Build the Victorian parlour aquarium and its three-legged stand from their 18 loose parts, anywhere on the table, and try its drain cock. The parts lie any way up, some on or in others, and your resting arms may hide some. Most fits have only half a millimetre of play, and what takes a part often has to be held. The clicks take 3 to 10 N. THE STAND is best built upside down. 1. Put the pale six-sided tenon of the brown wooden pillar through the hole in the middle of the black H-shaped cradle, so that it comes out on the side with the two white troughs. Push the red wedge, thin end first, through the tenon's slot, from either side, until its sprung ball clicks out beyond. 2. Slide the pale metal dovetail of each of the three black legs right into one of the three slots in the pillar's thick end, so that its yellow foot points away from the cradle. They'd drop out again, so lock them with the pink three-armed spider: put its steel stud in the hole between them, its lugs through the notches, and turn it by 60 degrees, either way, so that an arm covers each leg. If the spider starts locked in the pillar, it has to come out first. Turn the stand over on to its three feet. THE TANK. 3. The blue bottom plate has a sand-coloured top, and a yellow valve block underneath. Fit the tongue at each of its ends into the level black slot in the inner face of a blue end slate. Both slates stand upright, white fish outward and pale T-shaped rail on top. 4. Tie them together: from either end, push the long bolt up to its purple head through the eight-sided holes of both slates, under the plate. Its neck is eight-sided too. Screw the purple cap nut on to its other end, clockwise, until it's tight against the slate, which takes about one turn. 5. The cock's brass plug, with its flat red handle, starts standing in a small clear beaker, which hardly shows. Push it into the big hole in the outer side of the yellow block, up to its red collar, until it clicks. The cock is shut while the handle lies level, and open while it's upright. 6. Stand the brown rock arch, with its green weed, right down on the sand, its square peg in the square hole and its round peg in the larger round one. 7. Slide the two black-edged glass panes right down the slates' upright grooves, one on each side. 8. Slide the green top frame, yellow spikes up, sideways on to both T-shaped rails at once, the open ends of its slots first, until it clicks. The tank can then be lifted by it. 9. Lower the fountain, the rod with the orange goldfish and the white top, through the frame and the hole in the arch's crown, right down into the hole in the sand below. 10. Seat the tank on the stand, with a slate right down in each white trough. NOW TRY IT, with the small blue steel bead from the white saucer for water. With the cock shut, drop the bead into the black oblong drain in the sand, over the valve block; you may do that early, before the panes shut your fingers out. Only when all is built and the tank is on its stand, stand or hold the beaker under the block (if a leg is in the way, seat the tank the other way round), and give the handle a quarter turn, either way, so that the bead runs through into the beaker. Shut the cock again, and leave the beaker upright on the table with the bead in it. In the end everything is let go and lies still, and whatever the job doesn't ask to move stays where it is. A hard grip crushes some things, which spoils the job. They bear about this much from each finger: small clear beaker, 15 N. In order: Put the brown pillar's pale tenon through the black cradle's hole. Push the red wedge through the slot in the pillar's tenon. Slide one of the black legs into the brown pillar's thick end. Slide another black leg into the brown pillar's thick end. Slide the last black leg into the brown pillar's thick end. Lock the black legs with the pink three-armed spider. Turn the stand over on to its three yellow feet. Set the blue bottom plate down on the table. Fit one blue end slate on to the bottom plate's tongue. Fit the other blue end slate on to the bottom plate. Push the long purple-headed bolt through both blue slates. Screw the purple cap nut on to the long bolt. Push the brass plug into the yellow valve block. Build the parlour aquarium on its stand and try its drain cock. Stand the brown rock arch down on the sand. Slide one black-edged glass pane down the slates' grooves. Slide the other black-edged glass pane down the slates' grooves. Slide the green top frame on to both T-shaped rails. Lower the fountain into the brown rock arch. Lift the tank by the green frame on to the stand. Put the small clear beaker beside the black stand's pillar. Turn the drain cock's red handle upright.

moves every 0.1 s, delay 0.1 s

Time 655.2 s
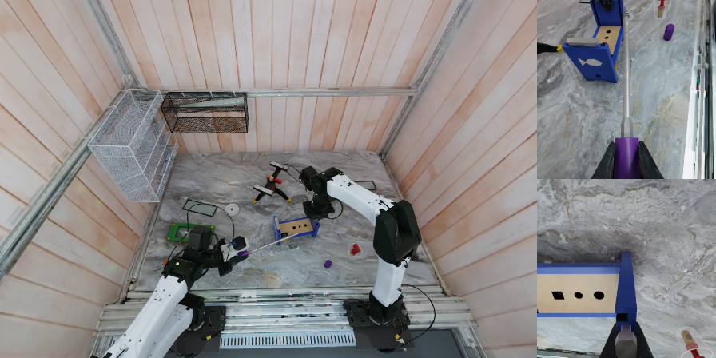C551 R546696361502600499598499521012 L479690325575559531533508406020

L492501482494517495490
L493500481494516494490
L493499481494515493490
L493499481494513493490
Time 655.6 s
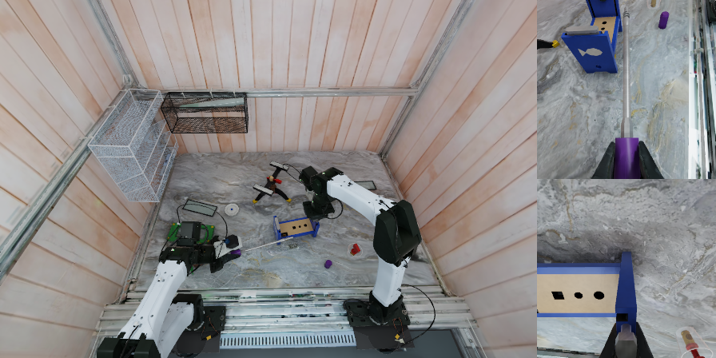C551 R546696361502600499598499521012 L473691326575561525525508404020

L494498481494511492490
L494497481494509492490
L494496482493508491490
L494496483493506491490
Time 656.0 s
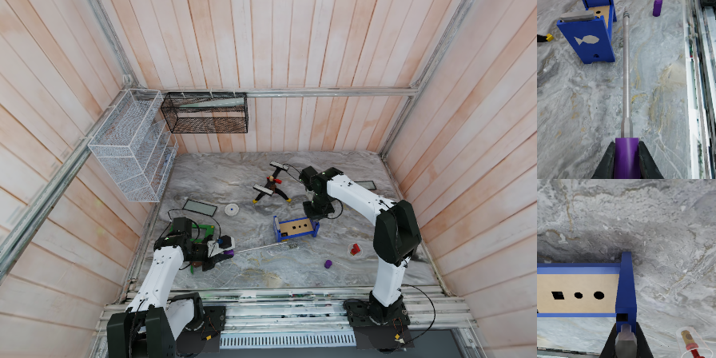C551 R546696361502600499598499521012 L466693326575564520518509402020

L495495484493505491490
L495496484492503491490
L495495484492502492490
L494497484491500493490
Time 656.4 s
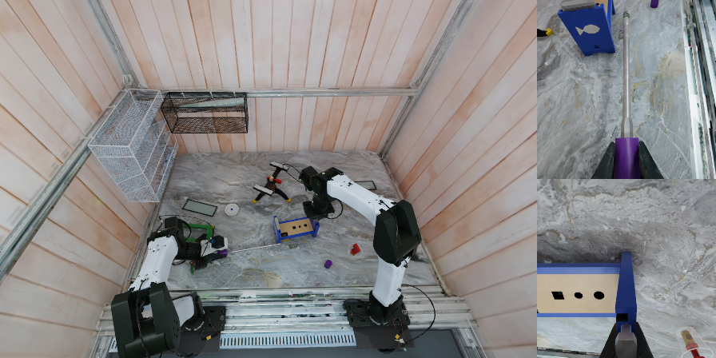C551 R546696361502600499598499521012 L460693327575564519516510402020

L494498484490499493490
L494499484490498493490
L494500485490498493490
L496500487490498493490
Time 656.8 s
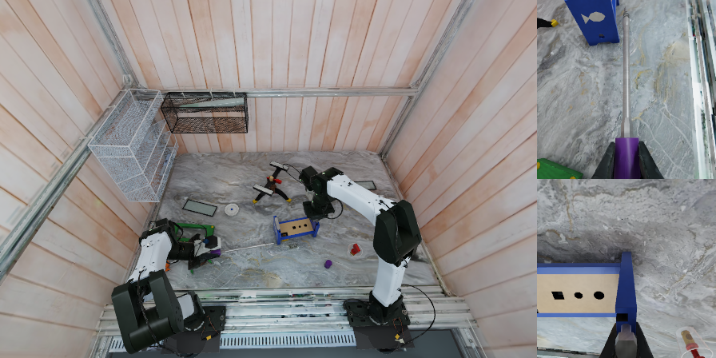C551 R546696361502600499598499521012 L454695327572566521518511402020

L498500488490498492490
L500500491490497491490
L501500493490497490490
L502501497490497489490
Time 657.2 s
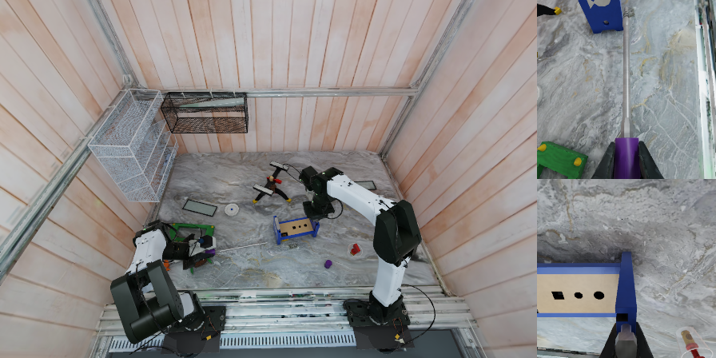C551 R546696361502600499598499521012 L449696329570568521520510402020

L503501500491496488490
L504502504493496487490
L506502506494496486490
L508502509494496485490
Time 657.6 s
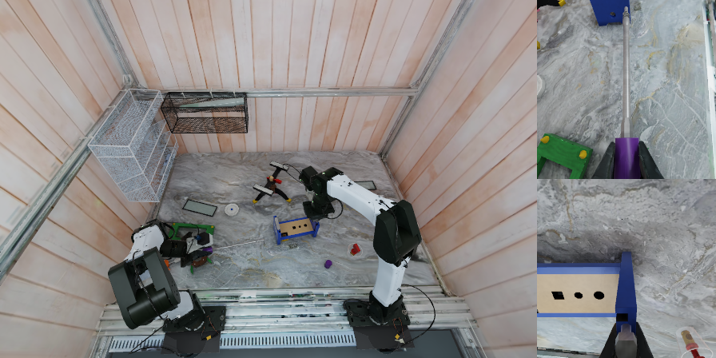C551 R546696361502600499598499521012 L446699332571567521521508403020

L509500510495495484490
L512499510495496484490
L515499509495496483490
L519500507495498483490
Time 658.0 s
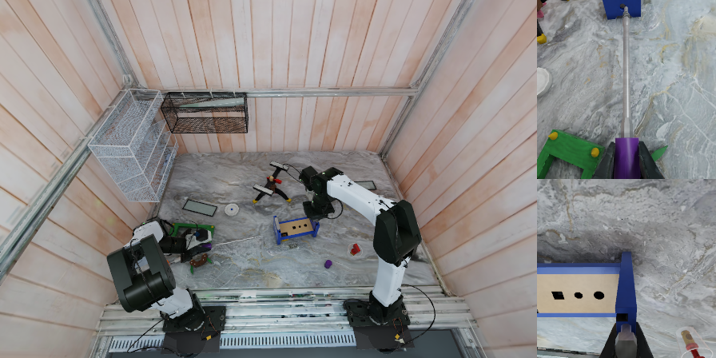C551 R546696361502600499598499521012 L444703338572566523522510403020

L522500505494499483490
L524500504494500484490
L524499503494500484490
L522497499494498485490
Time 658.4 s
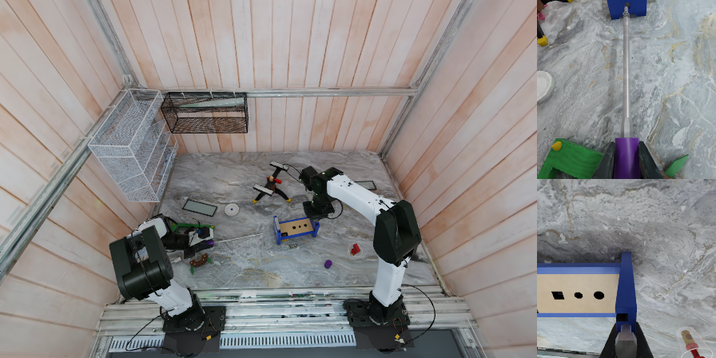C551 R546696361502600499598499521012 L446705341574564522519511402020

L521497496493498485490
L520497494492497485490
L521498492491498485490
L522500490490497485490
